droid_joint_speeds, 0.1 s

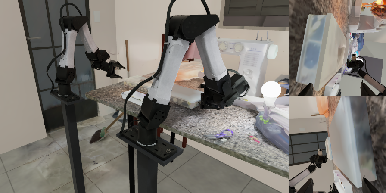R joints -21 109 46 3 -72 33, 372 -277 75, 48 83 -27, -15 -22 -96, 61. L joints 21 107 45 3 72 -34, 366 279 79, 49 -83 -27, 16 -22 96, 60. Camera -407 -710 391, 66 67 -35, 71 -70 0

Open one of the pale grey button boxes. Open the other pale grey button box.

[0.03, 0.20, -0.05, 0.36, 0.03, 0.05, 0.35, -0.08, 0.18, -0.11, 0.54, -0.06, -0.22, 0.35]
